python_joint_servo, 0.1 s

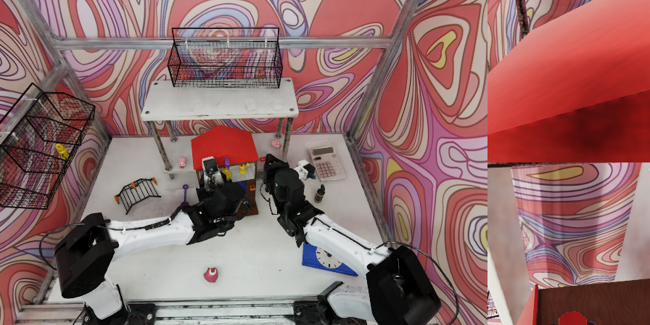R joints 32 74 41 24 22 93, 383 -142 262, 98 17 -13, -13 -2 -99, 14. L joints -58 99 63 11 -72 -24, 352 42 240, 95 28 -13, 28 -96 1, 27. Camera -123 -58 873, 63 -1 -78, -2 -100 -1
right.servo_j([0.563, 1.286, 0.712, 0.419, 0.377, 1.617])
right.gripper.move(0.014)
left.servo_j([-1.018, 1.724, 1.105, 0.200, -1.256, -0.417])
left.gripper.move(0.027)

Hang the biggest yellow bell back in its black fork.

right.servo_j([0.568, 1.292, 0.727, 0.404, 0.374, 1.618])
right.gripper.move(0.011)
left.gripper.move(0.017)
